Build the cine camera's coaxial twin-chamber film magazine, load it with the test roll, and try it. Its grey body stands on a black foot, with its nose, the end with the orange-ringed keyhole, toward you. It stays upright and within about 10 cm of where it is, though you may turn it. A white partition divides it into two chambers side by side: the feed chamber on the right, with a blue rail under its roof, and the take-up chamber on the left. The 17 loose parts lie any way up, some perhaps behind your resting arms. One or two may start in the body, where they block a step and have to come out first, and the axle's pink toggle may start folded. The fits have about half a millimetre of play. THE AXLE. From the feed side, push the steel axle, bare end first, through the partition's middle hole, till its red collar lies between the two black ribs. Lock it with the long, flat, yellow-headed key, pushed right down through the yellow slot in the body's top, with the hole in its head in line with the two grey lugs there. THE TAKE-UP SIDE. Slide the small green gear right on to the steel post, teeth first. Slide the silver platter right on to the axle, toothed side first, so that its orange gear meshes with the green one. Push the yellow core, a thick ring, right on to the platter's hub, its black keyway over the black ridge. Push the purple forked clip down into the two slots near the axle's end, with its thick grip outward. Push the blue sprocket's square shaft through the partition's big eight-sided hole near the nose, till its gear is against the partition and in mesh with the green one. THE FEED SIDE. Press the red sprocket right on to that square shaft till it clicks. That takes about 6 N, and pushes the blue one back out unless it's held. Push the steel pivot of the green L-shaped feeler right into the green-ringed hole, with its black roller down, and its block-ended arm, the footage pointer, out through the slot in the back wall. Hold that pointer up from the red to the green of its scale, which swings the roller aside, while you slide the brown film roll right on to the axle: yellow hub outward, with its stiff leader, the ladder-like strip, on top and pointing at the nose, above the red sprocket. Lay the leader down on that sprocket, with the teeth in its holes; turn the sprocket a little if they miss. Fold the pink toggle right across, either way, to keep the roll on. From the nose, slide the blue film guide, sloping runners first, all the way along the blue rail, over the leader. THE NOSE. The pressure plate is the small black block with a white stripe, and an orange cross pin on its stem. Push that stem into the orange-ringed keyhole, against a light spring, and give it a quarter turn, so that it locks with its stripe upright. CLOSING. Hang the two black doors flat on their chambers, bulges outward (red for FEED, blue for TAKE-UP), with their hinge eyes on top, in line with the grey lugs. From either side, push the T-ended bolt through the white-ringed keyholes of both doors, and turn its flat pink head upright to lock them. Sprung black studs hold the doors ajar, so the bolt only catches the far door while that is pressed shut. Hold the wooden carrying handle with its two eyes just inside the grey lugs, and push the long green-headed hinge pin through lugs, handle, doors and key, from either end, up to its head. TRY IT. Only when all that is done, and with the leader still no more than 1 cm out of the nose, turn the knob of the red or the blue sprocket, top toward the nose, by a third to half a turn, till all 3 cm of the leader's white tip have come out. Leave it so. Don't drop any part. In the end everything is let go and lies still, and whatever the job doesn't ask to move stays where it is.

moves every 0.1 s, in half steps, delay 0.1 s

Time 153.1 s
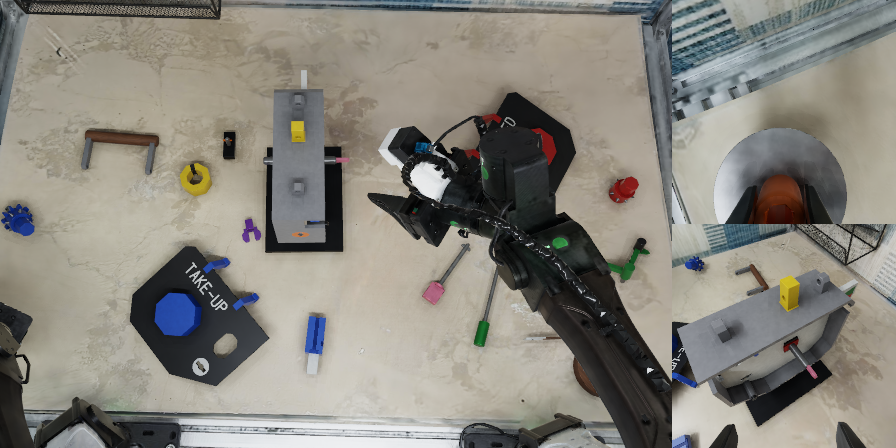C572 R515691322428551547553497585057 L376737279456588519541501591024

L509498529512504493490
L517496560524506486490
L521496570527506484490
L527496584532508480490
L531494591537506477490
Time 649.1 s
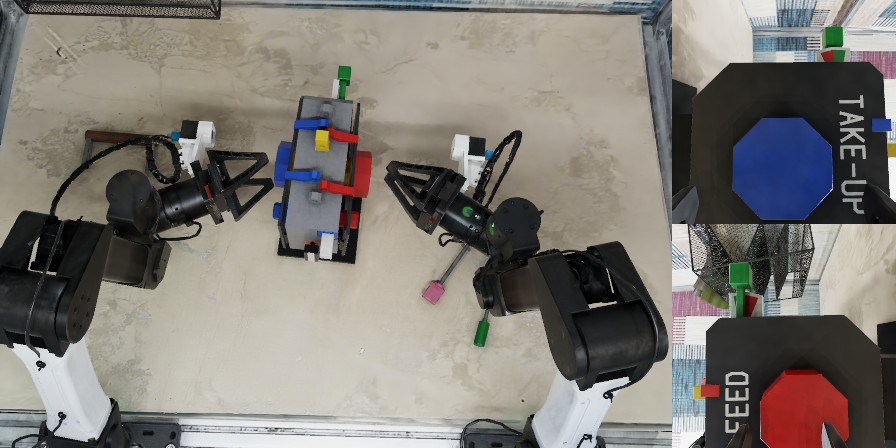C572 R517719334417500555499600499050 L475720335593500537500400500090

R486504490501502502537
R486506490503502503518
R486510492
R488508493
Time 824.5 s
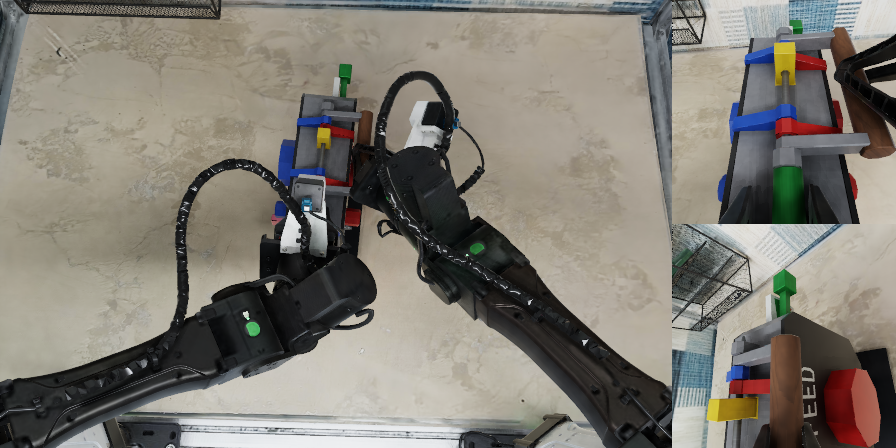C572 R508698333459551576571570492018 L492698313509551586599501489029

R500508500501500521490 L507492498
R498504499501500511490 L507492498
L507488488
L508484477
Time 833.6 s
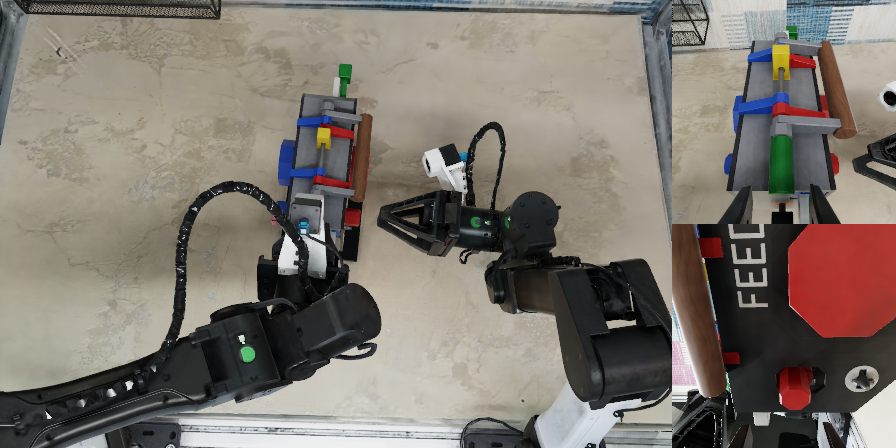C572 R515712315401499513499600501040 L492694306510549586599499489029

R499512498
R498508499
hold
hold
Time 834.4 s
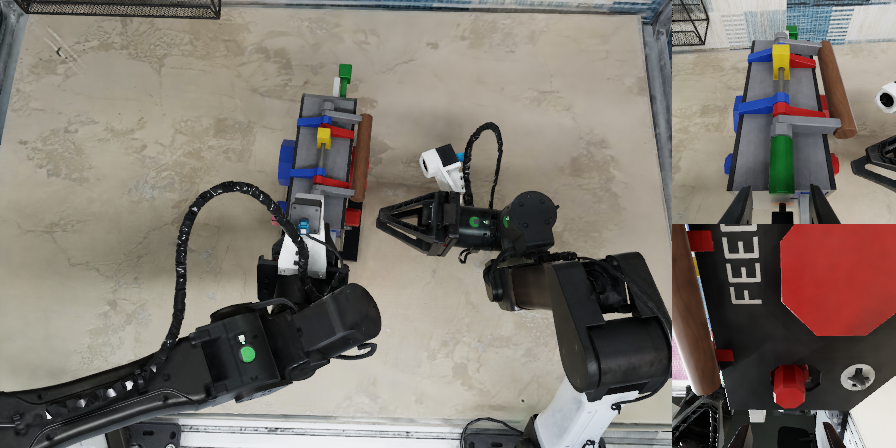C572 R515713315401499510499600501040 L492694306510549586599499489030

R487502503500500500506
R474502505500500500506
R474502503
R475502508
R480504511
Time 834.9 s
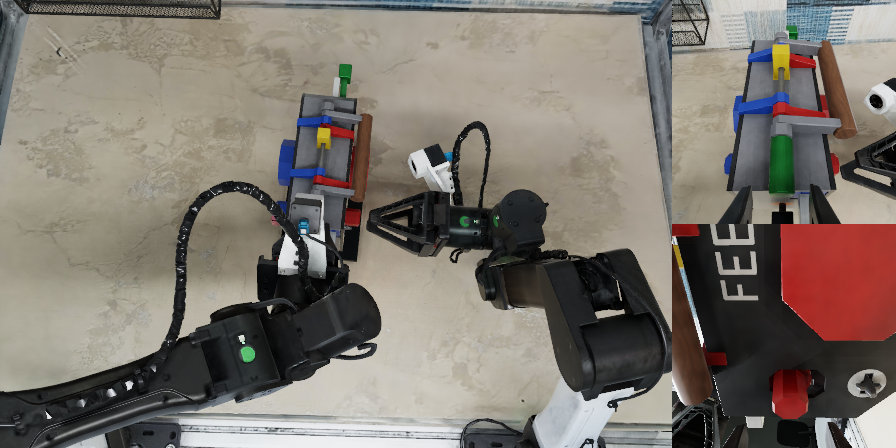C572 R511713314400499507499600502045 L492694306510549586599499489030

R480504513499506498500
R482506512
R489506511499506498500
R489506511500506500500
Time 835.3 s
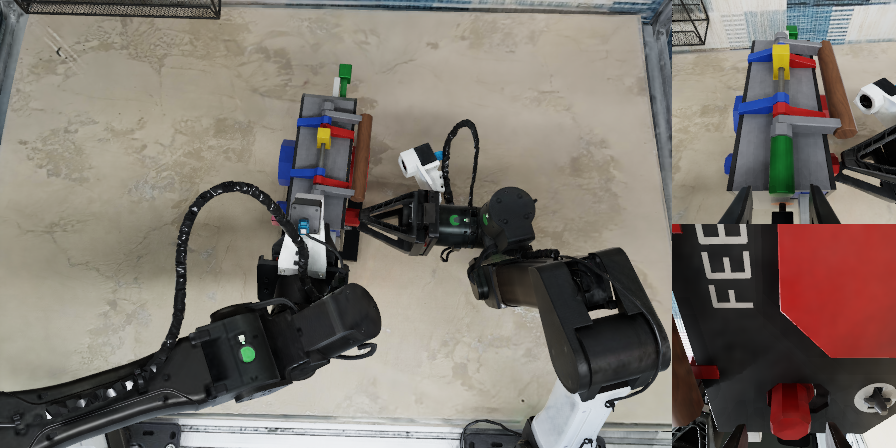C572 R508713315400499506499600501045 L492694306510549586599499489030

R487504511500506500500
R483504510
R489500510
R495500511502506499500
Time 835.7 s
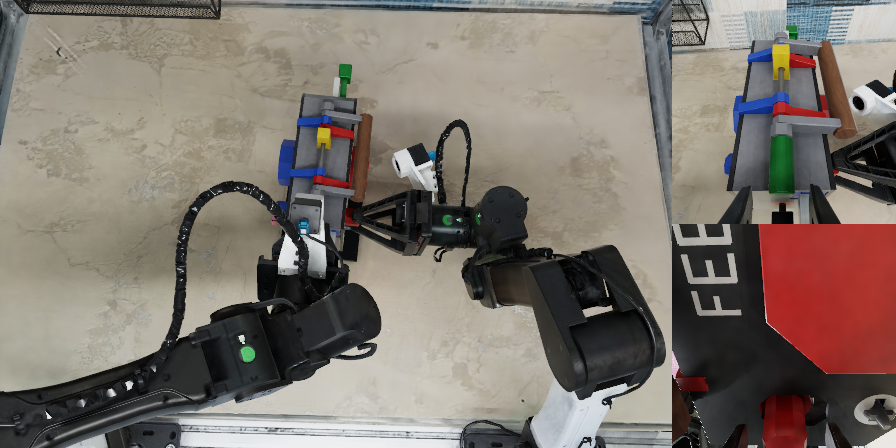C572 R505714315400499506499600501045 L492694306510549586599499489030

R499500510501506498500
R502502509
R500502508
R500500508
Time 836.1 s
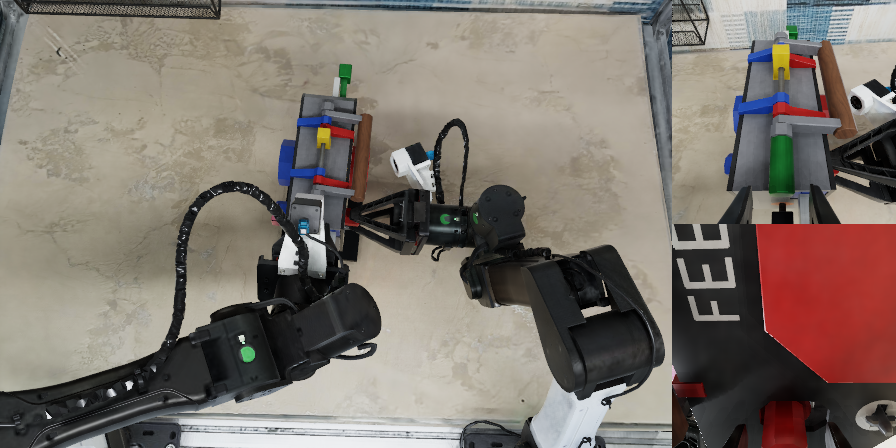C572 R505714315400500507500600500045 L492694306510549586599499489030

R500498506
R501496504
R499496502
R500494500
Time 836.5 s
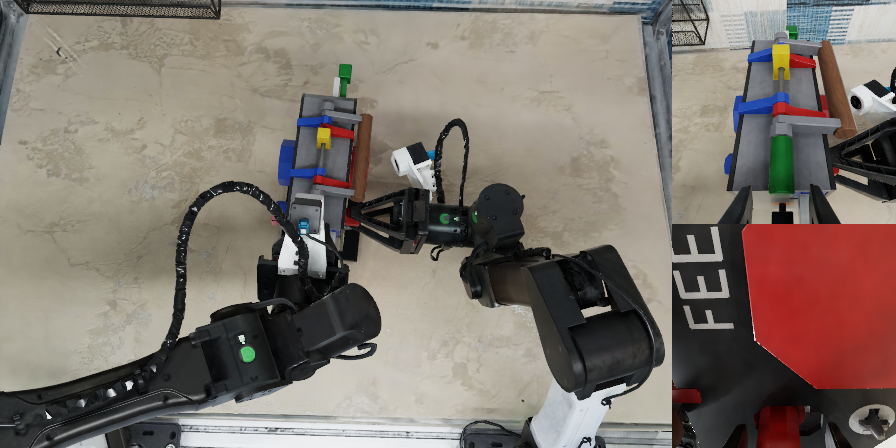C572 R505715316400500509500600500045 L492694306510549586599499489030

R501492498
R501492498
R501492498
R501494498
R501496498
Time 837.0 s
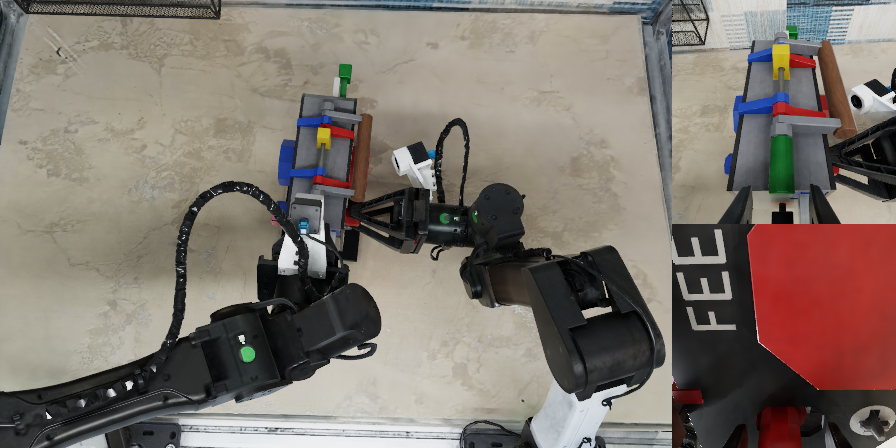C572 R505714316400500509500600501045 L492694306510549586599499489030

hold
R501498498499500502495
R501498498499500502495
R501500498500500500495
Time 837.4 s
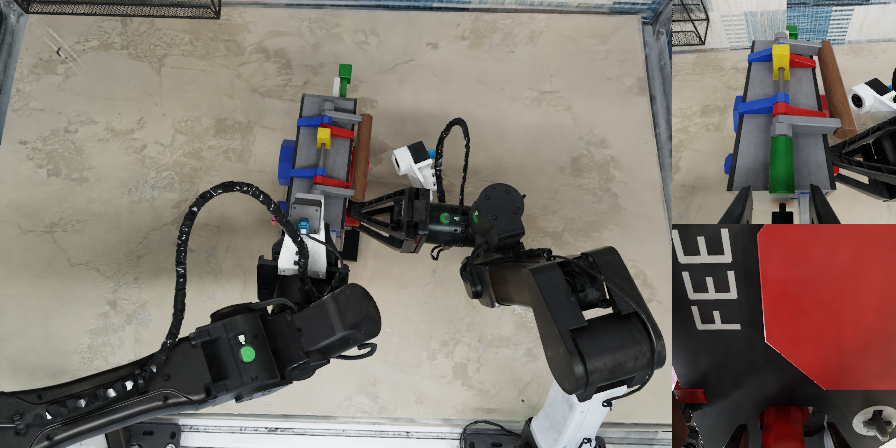C572 R505714316400500509500600501041 L492694306510549586599499489030

R501502498500500500495
R500502500500500500495
R501502498500500500495
R501502498500500500495
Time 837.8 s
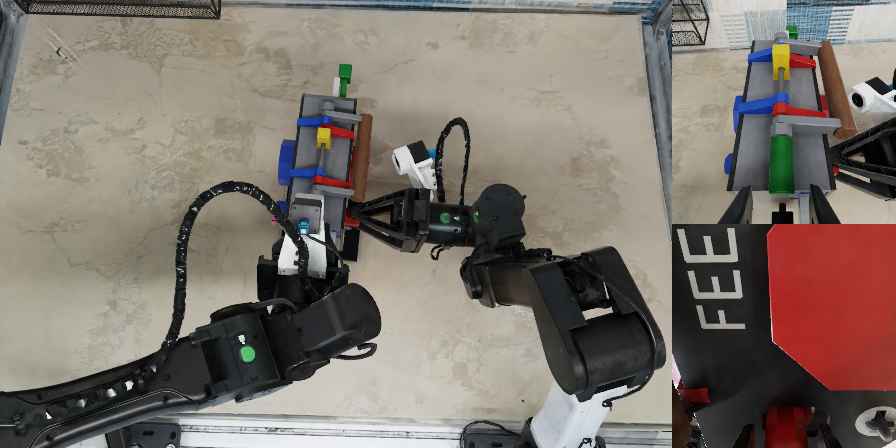C572 R505714316400500509500600501035 L492694306510549586599499489030

R501502498500500500495
R500502500498500499495
R501502498498500499495
R501504498498500499495
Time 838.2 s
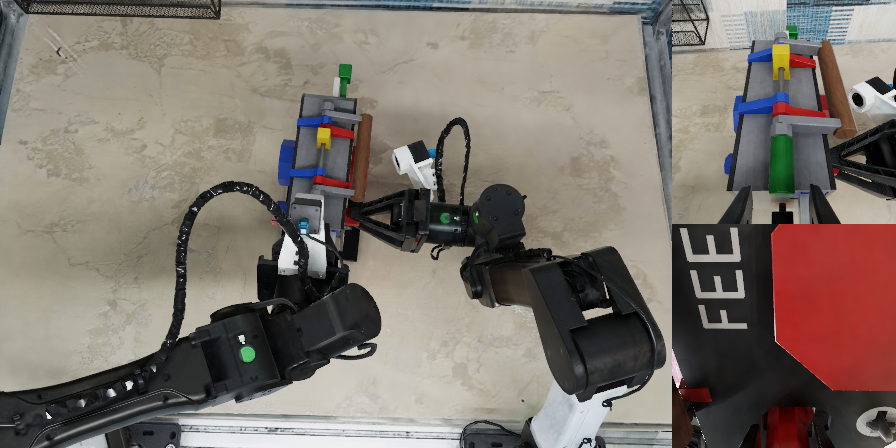C572 R505714316400500509500600502028 L492694306510549586599499489030

R500504500498500499495
R500502500498500499495
R500502500498500499495
R500502500498500499495
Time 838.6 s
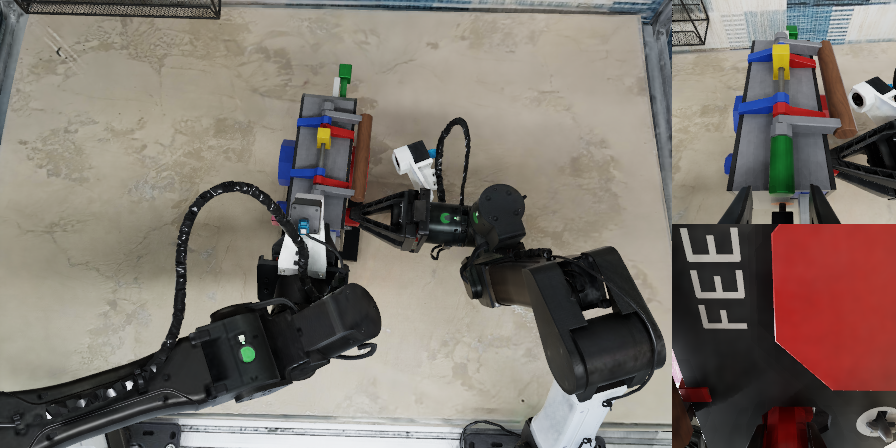C572 R505714316400500509500600502022 L492694306510549586599499489030

R500502500498500499495
R500502500498500499495
R500502500498500499495
R500502500498500499508
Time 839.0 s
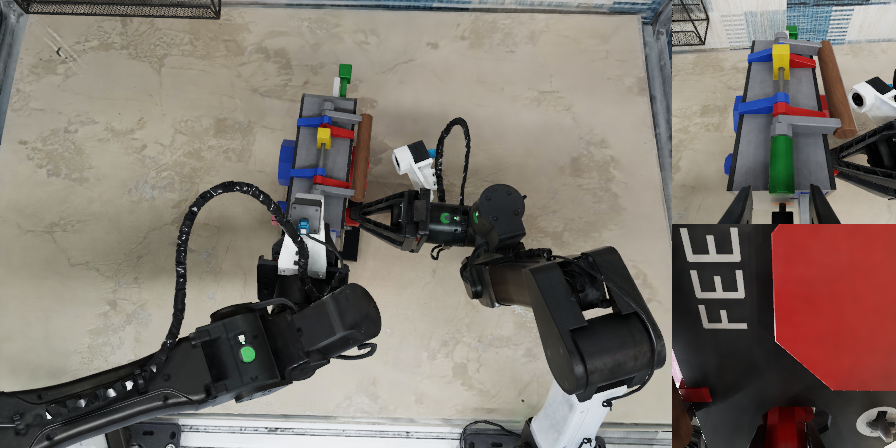C572 R505714316400500509500600502022 L492694306510549586599499489030

hold
hold
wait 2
R500502500515502498500
R500500500531504494500
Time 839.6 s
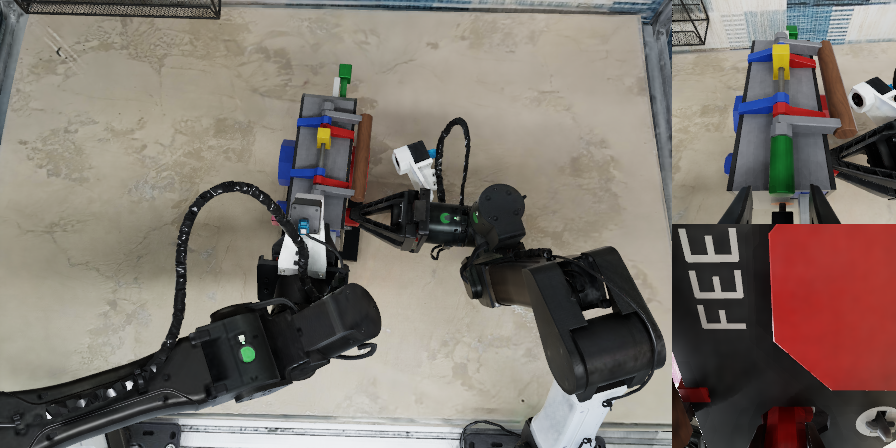C572 R505714316400500509500600502022 L492694306510549586599499489030

R500500500545504493500
R500502500553504494500
R499502502558502493500
R500502500560502493500
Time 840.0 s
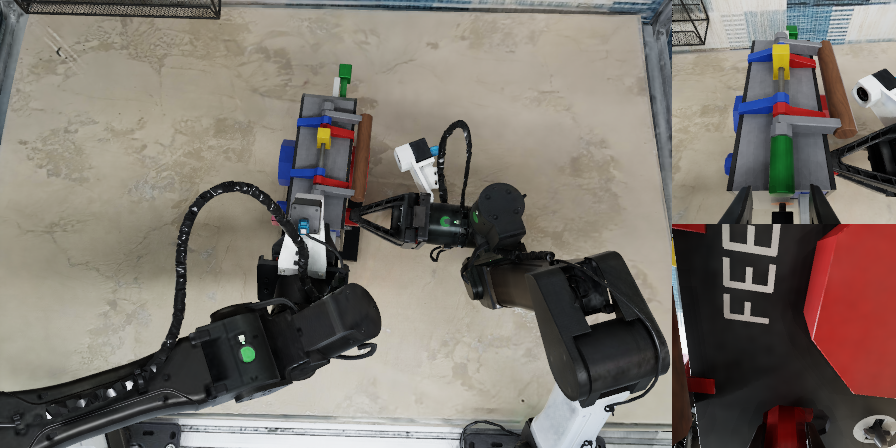C572 R505714316401501510503597523022 L492694306510549586599499489030

R500502500560502493500
R500502500562500494500
R500502500562500494500
R500502500562500494500
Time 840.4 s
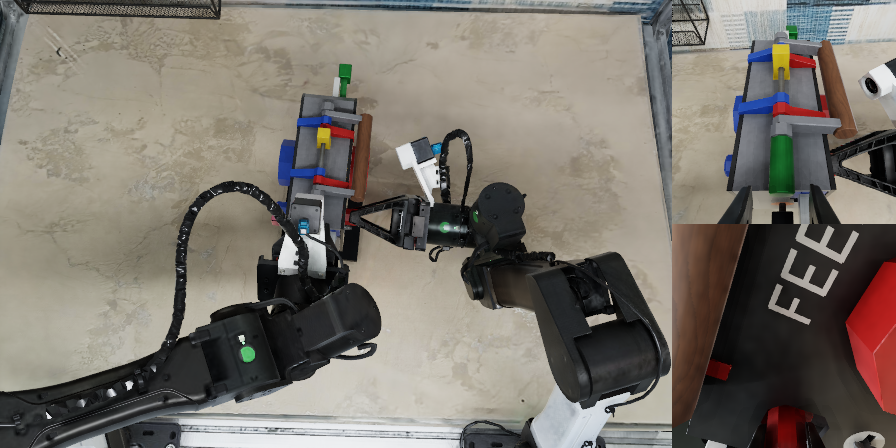C572 R505714316401501511506587548022 L492694306510549586599499489030

R500502500562502494500
R500502500560502493500
R500502500560500493500
R500502500560500493500
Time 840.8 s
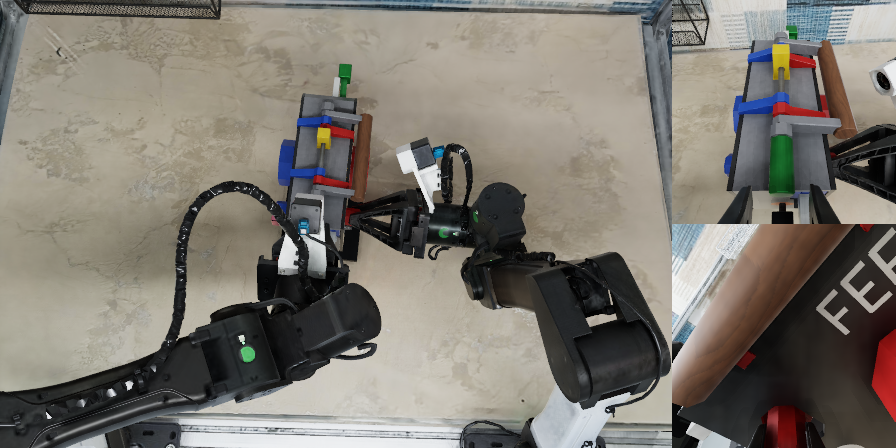C572 R505714317401501511508571570022 L492694306510549586599499489030

R500502500559500495500
R500502500559500495500
R500502500561500496500
R500502500562500494500
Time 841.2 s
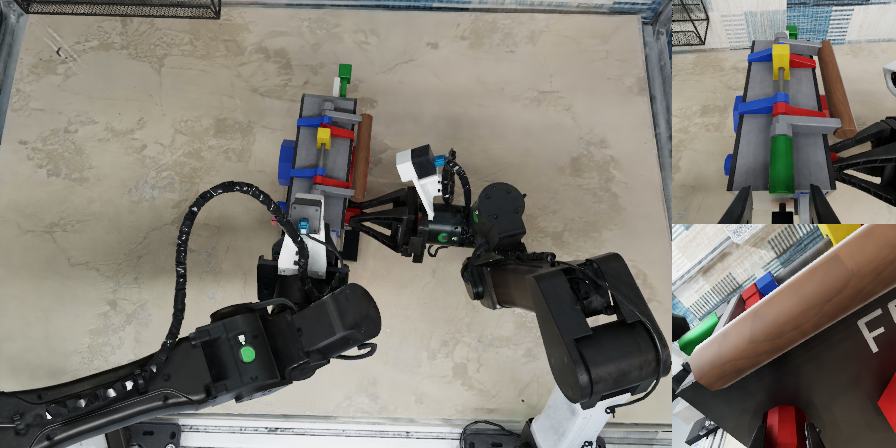C572 R505714317401500511510550586022 L492694306510549586599499489030

R500502500564500494500
R500502500564500494500
R500502500562500494500
R500502500561500496500
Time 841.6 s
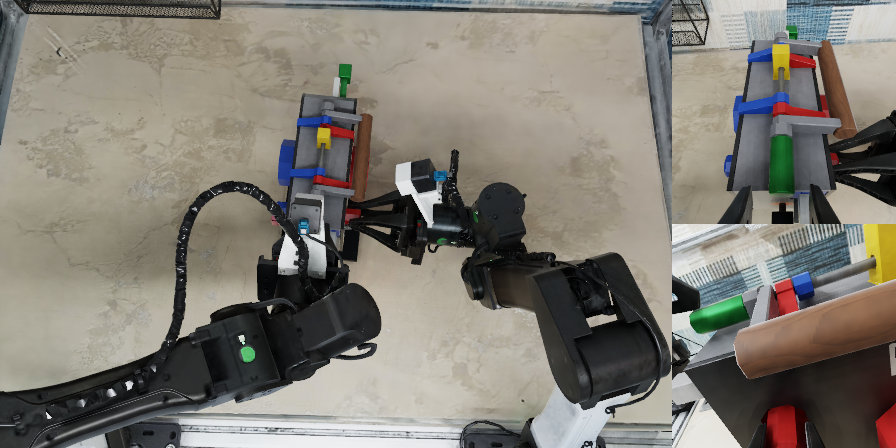C572 R505714317401500511510523597022 L492694306510549586599499489030

R500502500561500496500
R501502498561500496500
R501504498561500496500
R501504498562500494500
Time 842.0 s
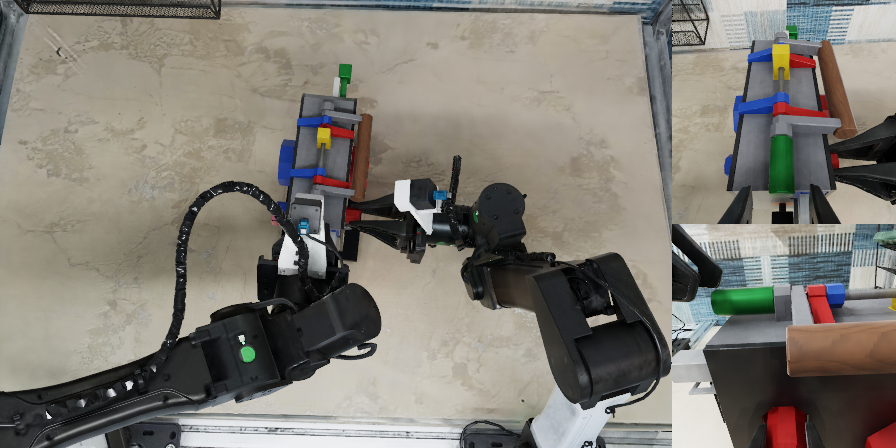C572 R505713317401500511511497599022 L492694306510549586599499489030

R501504498562500494500
R500504500562500494500
R501504498561500496500
R501504498559500495500
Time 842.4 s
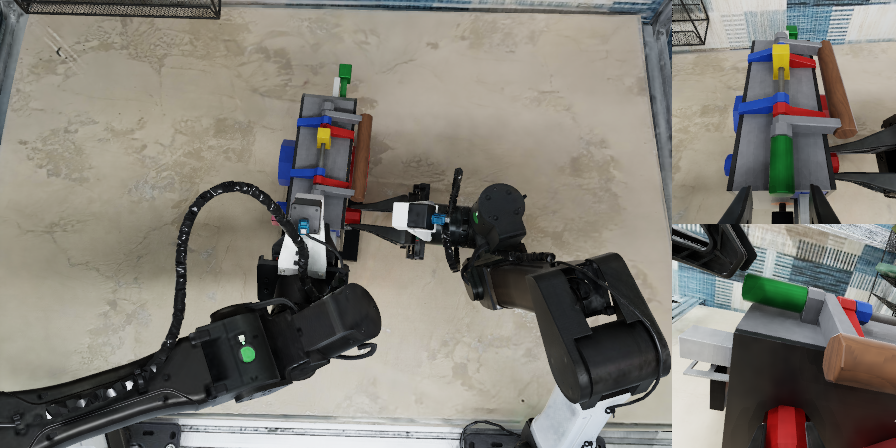C572 R505713317401500510510469594022 L492694306510549586599499489030

R501504498559500495500
R500504500561500496500
R500504500561500496500
R500504500561500496500
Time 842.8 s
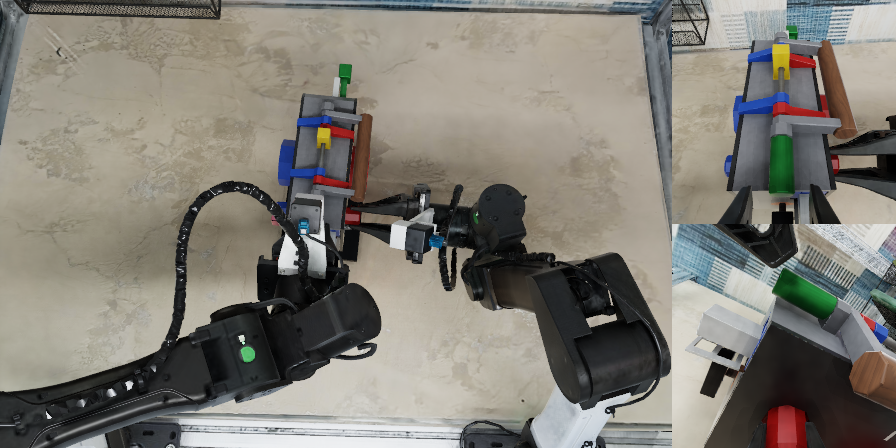C572 R505713317401500510509448585022 L492694306510549586599499489030

R500504500562500494500
R500506500562500494500
R500506500561500496500
R500504500559500495500
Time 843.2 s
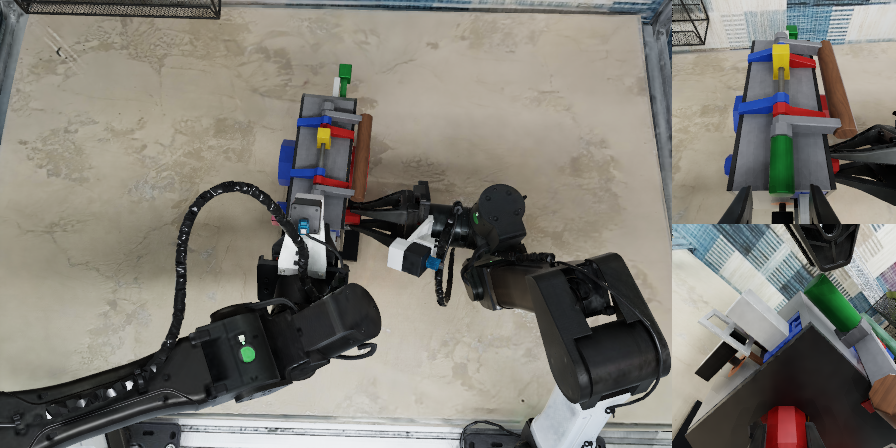C572 R505713317401500510507424564022 L492694306510549586599499489030

R500504500544498497500
R500504500530498498500
R500504500517498498500
R500504500511500499500
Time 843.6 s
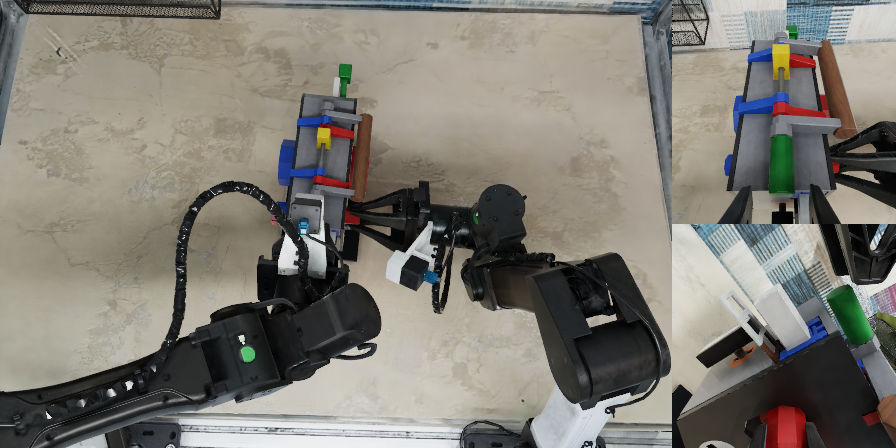C572 R505713317401500510505414551022 L492694306510549586599499489030

R500504500506500500500
R500504500
R500504500
R500504500
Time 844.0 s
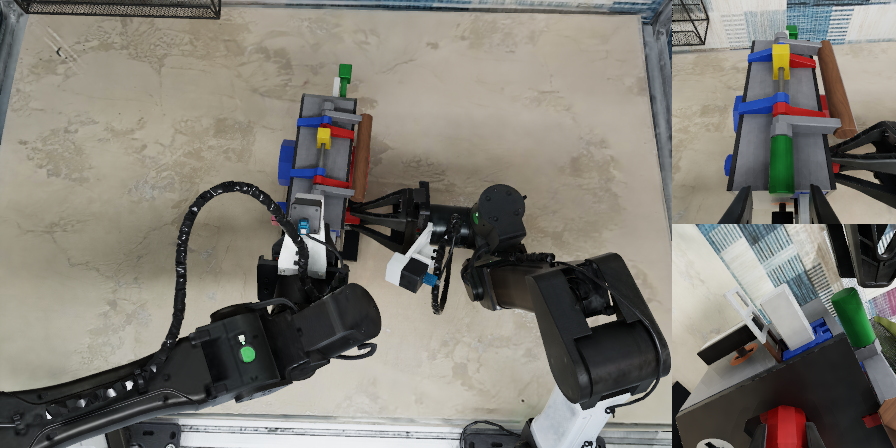C572 R505713317401500510505413548022 L492694306510549586599499489030

R500504500
hold
hold
hold
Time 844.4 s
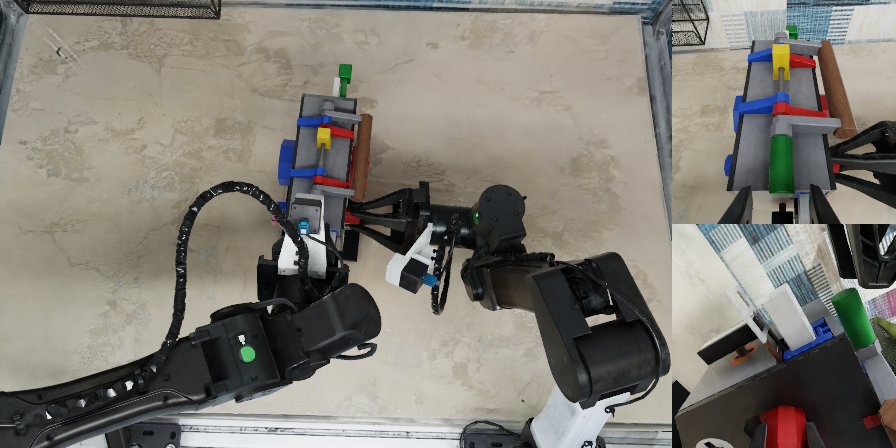C572 R505713317400499510505412548022 L492694306510549586599499489030

hold
R500504500498500499516
R500502500498500499516
R500504500498500499510
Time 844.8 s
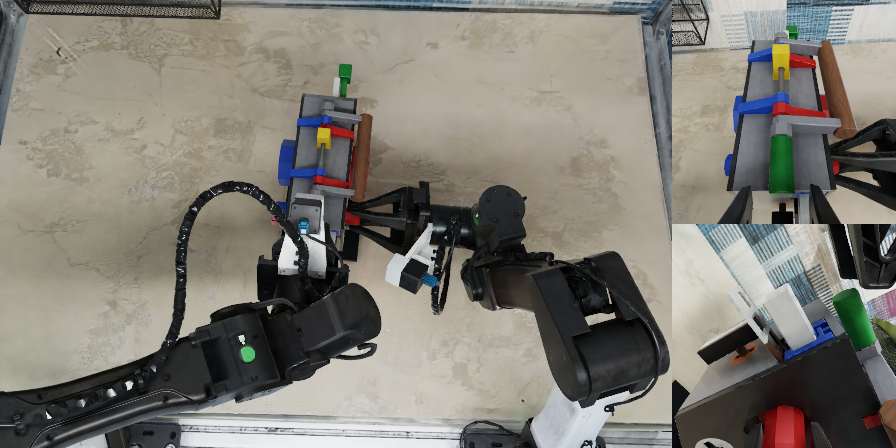C572 R505713317400499510505412547037 L492694306510549586599499489030

hold
hold
hold
hold
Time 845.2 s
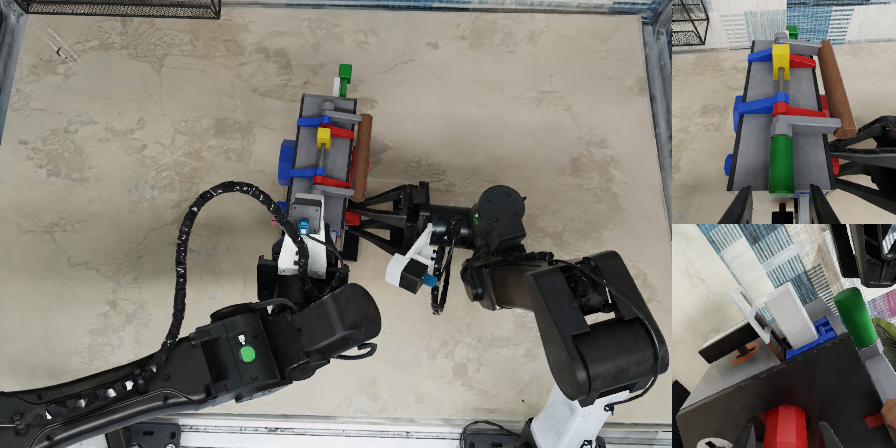C572 R505713317400499510505412547037 L492694306510549586599499489030

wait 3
R512500501
R526500503
R537502500
R544500499
R539498494
R524492494
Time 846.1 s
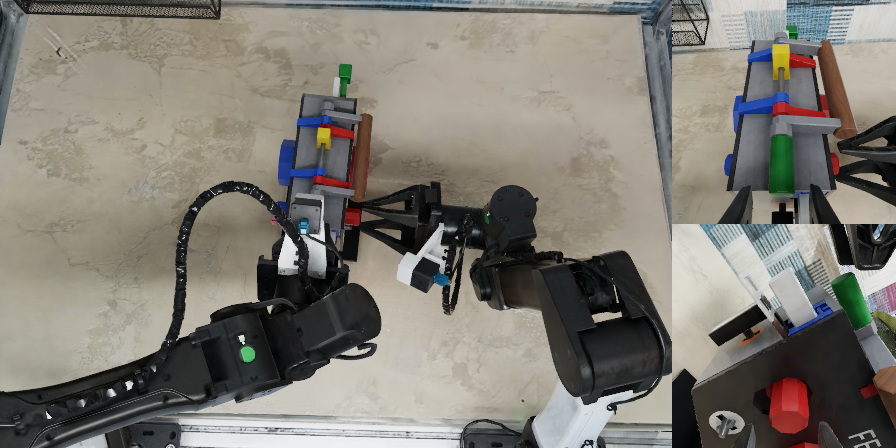C572 R511715318401500511505413549037 L492694306510549586599499489030

R520490493
R520488493
R522488494
R524488496
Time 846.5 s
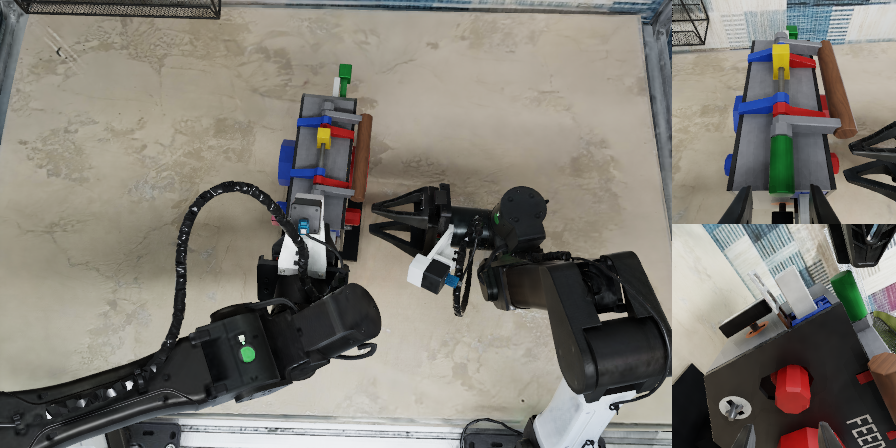C572 R513715317401500511505413549037 L492694306510549586599499489030

R522486496
R522484496
R516486496
R509484496
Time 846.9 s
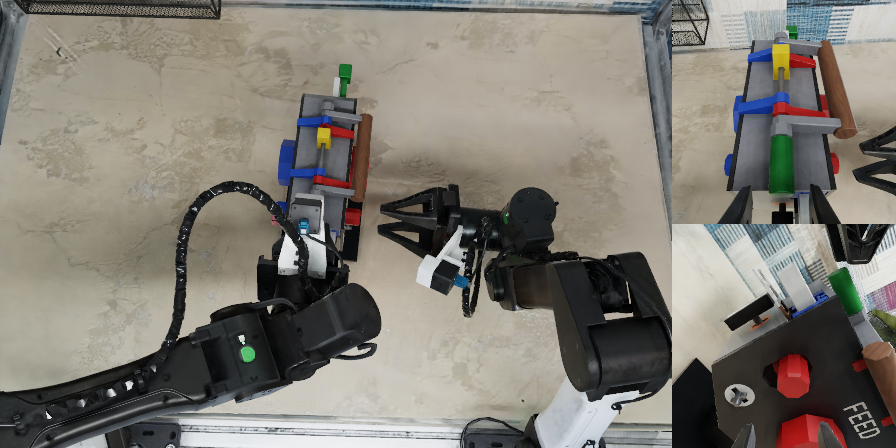C572 R516715317401500510505413549037 L492694306510549586599499489030

R505484495
R505484497
R505484497
R505484497
R504484499
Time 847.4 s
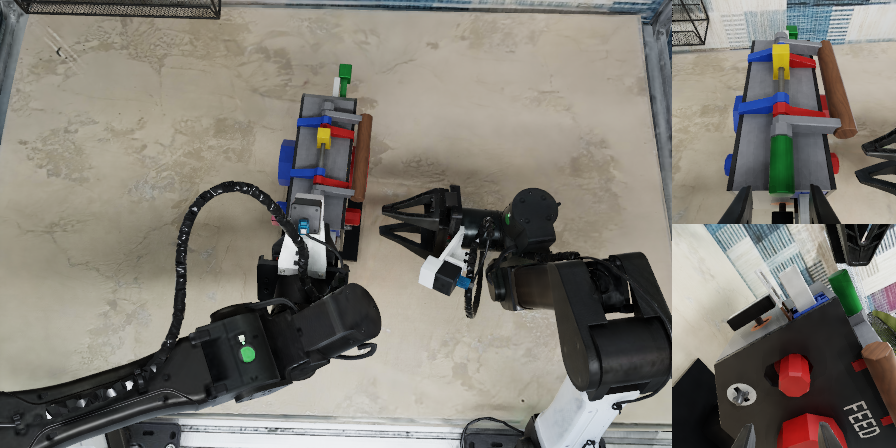C572 R516715317400500510505413549037 L492694306510549586599499489030

R504488499
R502492501
hold
hold
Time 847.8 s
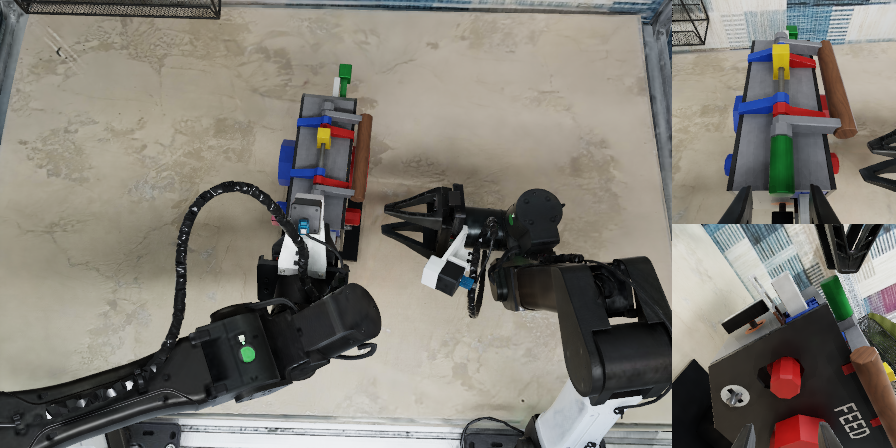C572 R517713316400499510505412548037 L492694306510549586599499489030

hold
L500480485
L498458470
L497436458
L492420454
